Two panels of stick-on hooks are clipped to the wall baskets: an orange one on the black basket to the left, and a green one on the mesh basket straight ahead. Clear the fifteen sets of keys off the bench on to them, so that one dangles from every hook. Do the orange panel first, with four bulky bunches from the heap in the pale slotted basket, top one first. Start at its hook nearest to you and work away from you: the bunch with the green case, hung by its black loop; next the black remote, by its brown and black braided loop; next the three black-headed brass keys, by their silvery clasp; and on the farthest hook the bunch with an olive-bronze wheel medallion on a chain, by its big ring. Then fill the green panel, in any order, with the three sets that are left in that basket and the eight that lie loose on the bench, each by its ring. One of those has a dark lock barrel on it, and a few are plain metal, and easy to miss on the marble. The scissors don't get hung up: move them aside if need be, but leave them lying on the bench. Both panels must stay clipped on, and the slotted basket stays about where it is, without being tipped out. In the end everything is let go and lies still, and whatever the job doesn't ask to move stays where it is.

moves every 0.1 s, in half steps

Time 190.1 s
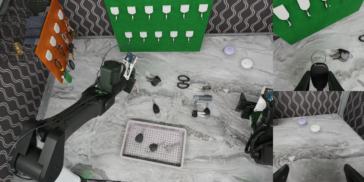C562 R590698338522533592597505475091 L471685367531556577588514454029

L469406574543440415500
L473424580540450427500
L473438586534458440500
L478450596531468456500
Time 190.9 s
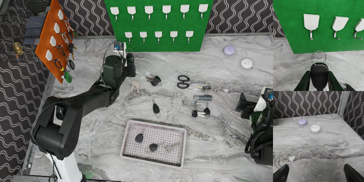C562 R590698338522533592597505475091 L469688386526540588597485479029

L487446555527490488500
L487444543525492490500
L484438535525492490500
L486430529525492490500
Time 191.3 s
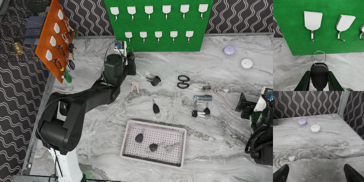C562 R590698338522533592597505475091 L469690389525540588597485479029

L488428527527492490500
L488428527525492490500
L488430527525492490500
L488432525525492490500
L488432525525492490500
L488432525525492490500
L488432525525492490500
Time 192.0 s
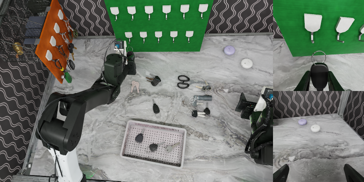C562 R590698338522533592597505475091 L469690389525539589597484479029

L488432525525492490500
L487436523523492491500
L489446519520492493500
L493458512516494495500
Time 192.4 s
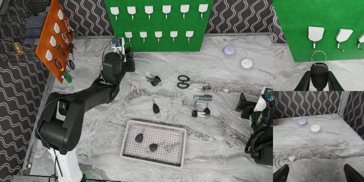C562 R590698338522533592597505475091 L468686391524533591597483480029

L497466508512496495500
L496468506510498495500
L496470506510498497500
L496470506510498497500
L498470506510498497500
L498470506510498497500
L498470506510498497500
L498470506510498497500
L498470506510498497500
L498472506510498497500
